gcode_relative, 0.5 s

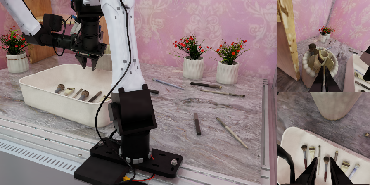R 313 19 101, 27 27 -92, 28 -94 -20, 31. L 468 95 132, 42 -90 -16, -84 -44 30, 4. Camera -438 -509 378, 84 38 -39, 41 -91 0

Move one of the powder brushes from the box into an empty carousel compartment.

T1 G91 G1 X-44.1 Y-2.7 Z-34.0 A-8.5 B6.8 C-1.6 S29.9
T2 G91 G1 X0.0 Y0.0 Z0.0 A0.0 B0.0 C0.0 S4.8
